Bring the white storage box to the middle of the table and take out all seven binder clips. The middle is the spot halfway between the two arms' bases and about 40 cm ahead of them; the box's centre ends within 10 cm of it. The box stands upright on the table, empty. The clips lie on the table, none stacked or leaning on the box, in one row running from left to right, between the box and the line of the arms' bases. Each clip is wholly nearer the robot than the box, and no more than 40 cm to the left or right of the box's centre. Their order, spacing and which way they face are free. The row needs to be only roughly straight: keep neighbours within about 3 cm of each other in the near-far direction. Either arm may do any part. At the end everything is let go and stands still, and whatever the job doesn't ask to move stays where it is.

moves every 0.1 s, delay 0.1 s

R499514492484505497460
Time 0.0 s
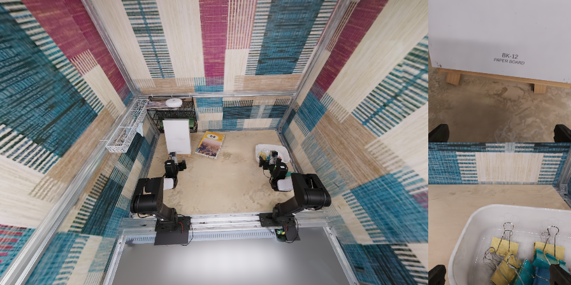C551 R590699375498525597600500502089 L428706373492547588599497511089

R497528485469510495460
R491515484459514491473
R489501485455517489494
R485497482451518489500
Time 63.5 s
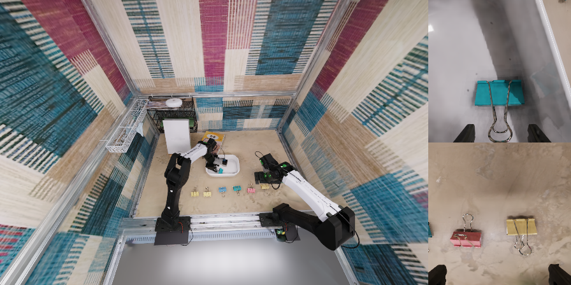C551 R573695329500597524600500500087 L501713359541590484470497405045

R504498501502496500500 L507511498497499498500
R498497501502497501500 L507510498497499498500
R498497501502497501500 L506510498497499498500
R498497501502498501500 L505508498497499499463
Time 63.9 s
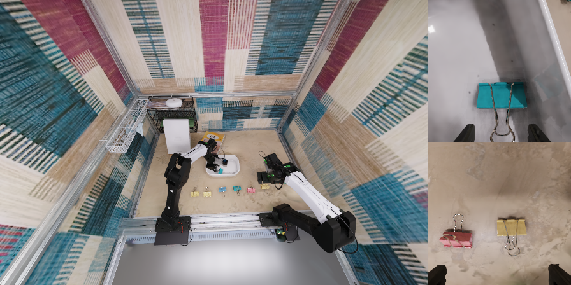C551 R576695329500597524600500502087 L502714359542590485470497405045

R498497501502498501500 L503505499497499499463
R499497501 L502502500499500500481
R499497501 L501501500499500500490
R499498501 L501499500499500500490
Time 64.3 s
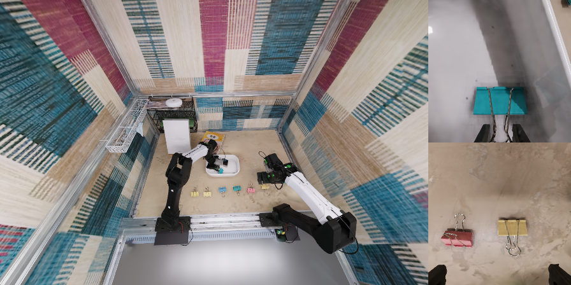C551 R576695329499597524600500503087 L503716358543589483471496404019

L501497500500500500490
L499483497498500501490
L497469493496500502490
L494447494497496502490
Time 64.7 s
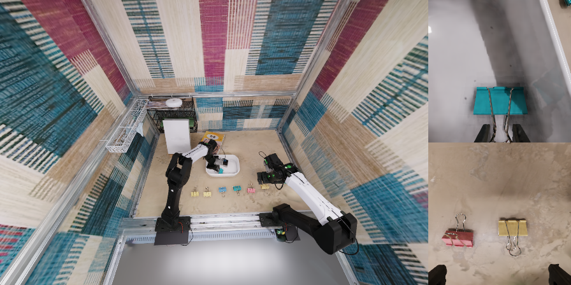C551 R576695329499597525600500503087 L503715358542589482471494404019

L493431496499491501490
L477430491501475499490
L463429487503460498490
L446445478503447498490
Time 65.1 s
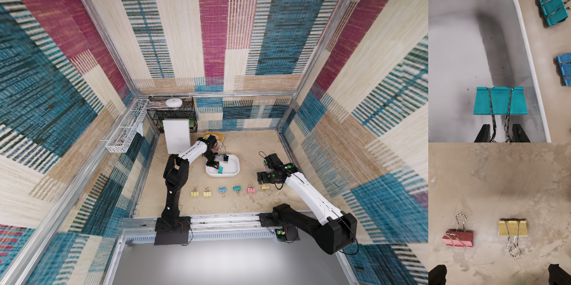C551 R576695329499597525600501503087 L501702355543589483483490402019

L438463482504439499490
L434484479502436503490
L433494478501435506490
L433495481502435506490
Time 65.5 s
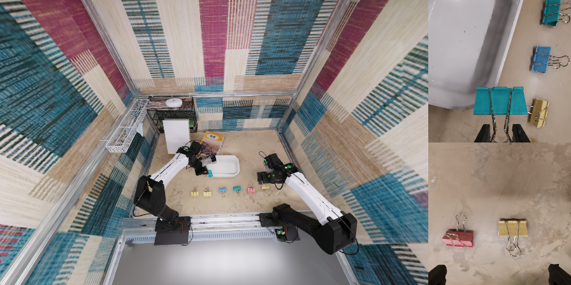C551 R576695329499597525600501503087 L484693343545589502530487406019

L431493483505434507490
L430493482505435507490
L428494478505436507490
L426496471503441506490
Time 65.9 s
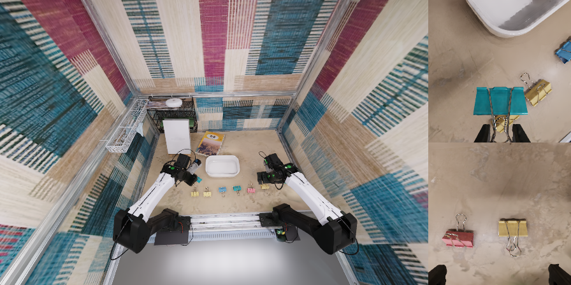C551 R576695329499597525600501503087 L464693330529592526583489446019

L425499463501446506490
L436498470502460506490
L448498478503472507490
L467498489503484506490
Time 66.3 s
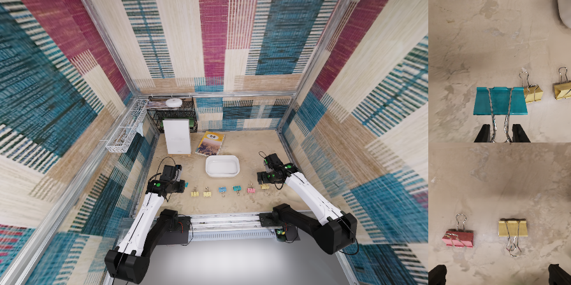C551 R576695329499597525600501503087 L445692320512592538599491492019

L480499495502492506490
L487498499502496506490
L489496501503497505490
L489496502504497505490
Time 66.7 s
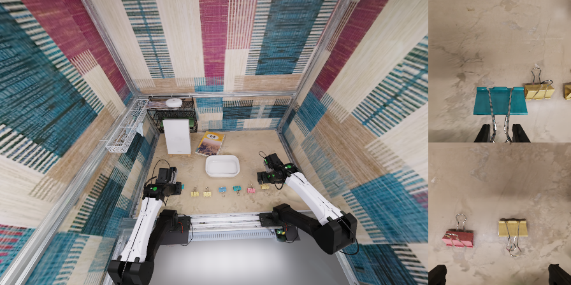C551 R576695329499597525600501503087 L441693317508592538600491500019

L489495503504497505490
L491496503504498505490
L493497502503499504490
L496497502502499502490
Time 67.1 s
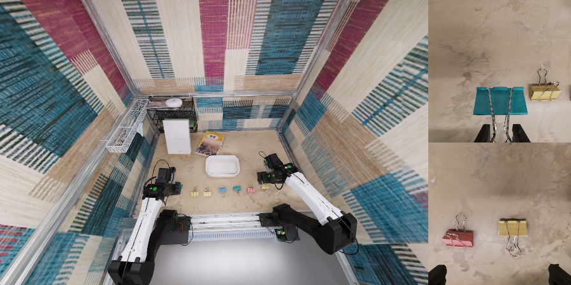C551 R576695329499597525600501503087 L439693317504592538600494502019

L498498502
L500499502
L501499502
L501499502
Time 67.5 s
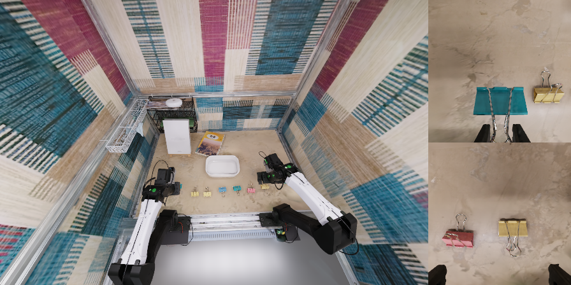C551 R576695329499597525600501503087 L438692318503592540600496503019

L501499502
L501499502
hold
hold
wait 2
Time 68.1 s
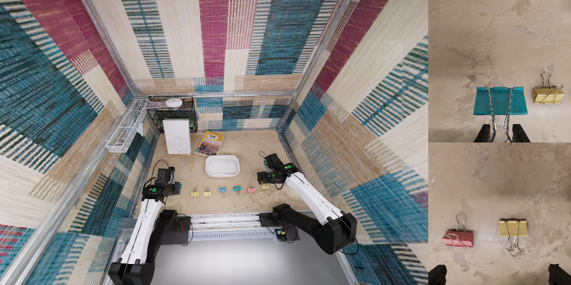C551 R576695329499597525600501503087 L438692318503591540600496503019

hold
L501507501
L501514503501500501490
L501529505502500501490
L501540506502499502490
L500544506502498502490
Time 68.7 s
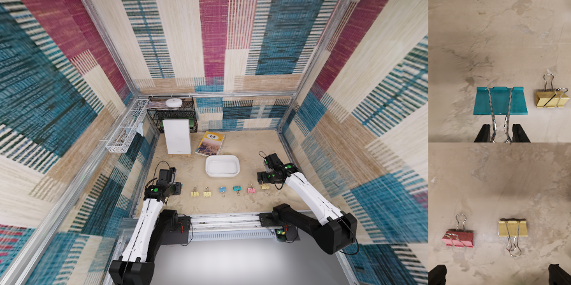C551 R576695329499597525600501503087 L438697319502592540600496502019

L500541507503497501490
L499535505502497501490
L499530501501498501490
L499523500
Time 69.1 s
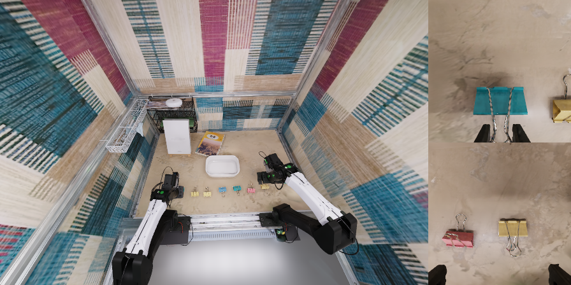C551 R576695329499597525600501503087 L439711318501592539600498502019

L499519499500498500490
L499512500
L499508500
L499505499500498500515
